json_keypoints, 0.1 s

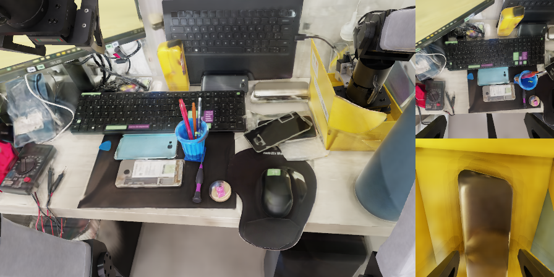R 408 -262 29, 16 -10 -98, 11 -99 12, 68. L 278 252 303, 47 -1 -88, 0 -100 2, 92. Camera -80 1 530, 64 10 -77, 9 -99 -5
{"right": {"points": [388.3, -249.8, 147.0, 402.9, -218.4, 24.0, 413.0, -305.0, 34.4]}, "left": {"points": [221.9, 253.9, 408.7, 278.5, 196.5, 303.7, 278.1, 308.3, 301.9]}}

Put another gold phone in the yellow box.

{"right": {"points": [376.8, -247.5, 210.6, 410.8, -219.8, 90.4, 418.9, -306.9, 105.4]}, "left": {"points": [221.7, 253.9, 408.8, 278.4, 196.4, 303.8, 278.0, 308.4, 302.0]}}
